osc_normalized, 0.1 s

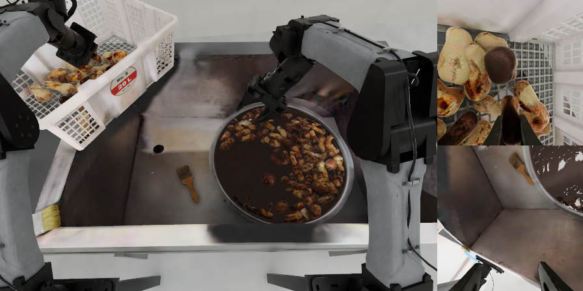R 415 -97 50, -23 57 -79, -37 -80 -47, 59. L 631 364 61, 56 5 -83, 72 -52 46, 19. Camera 56 -4 552, 47 -2 -88, -2 -100 1

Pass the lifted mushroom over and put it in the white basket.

[0.000, 0.000, 0.000, 0.000, 0.000, 0.000, -0.30, 0.000, 0.001, 0.003, 0.000, 0.000, 0.000, 0.62]
